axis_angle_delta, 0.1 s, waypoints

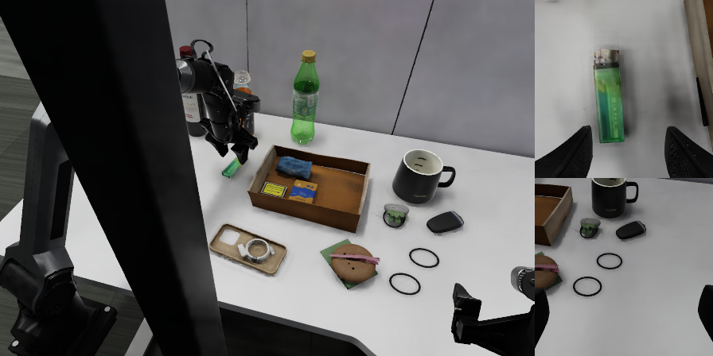R 118 -301 219, 86 7 -51, 11 -99 4, 99. L 441 176 64, 15 -7 -99, -29 -96 2, 48. Camera -183 -91 653, 68 20 -70, 29 -96 0

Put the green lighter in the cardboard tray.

right position: 0.0 0.0 0.0
left position: 0.6 1.1 -0.2; rotation: 0.27 -0.15 0.95 3.5; gripper: 4.8
